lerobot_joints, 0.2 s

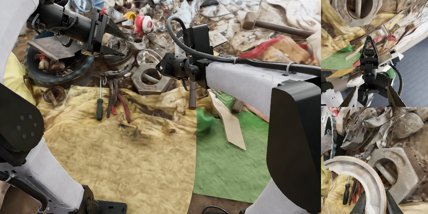R joints 21 109 72 -4 -24 30, 452 41 134, 50 64 -59, 24 -75 -61, 26. L joints 9 111 113 -81 50 -64, 405 141 268, 24 -73 -63, 85 -16 51, 41. Camera 50 -8 570, 49 8 -87, 8 -100 -4
{"right_j1.pos": 21.2, "right_j2.pos": 108.6, "right_j3.pos": 72.2, "right_j4.pos": -4.1, "right_j5.pos": -23.7, "right_j6.pos": 29.5, "right_grip.pos": 28, "left_j1.pos": 8.9, "left_j2.pos": 110.7, "left_j3.pos": 112.8, "left_j4.pos": -81.2, "left_j5.pos": 50.4, "left_j6.pos": -63.6, "left_grip.pos": 45}

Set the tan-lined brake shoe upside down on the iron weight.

{"right_j1.pos": 24.1, "right_j2.pos": 113.5, "right_j3.pos": 81.5, "right_j4.pos": -13.0, "right_j5.pos": -12.6, "right_j6.pos": 19.8, "right_grip.pos": 0, "left_j1.pos": 9.4, "left_j2.pos": 104.4, "left_j3.pos": 108.1, "left_j4.pos": -79.7, "left_j5.pos": 41.8, "left_j6.pos": -54.0, "left_grip.pos": 46}
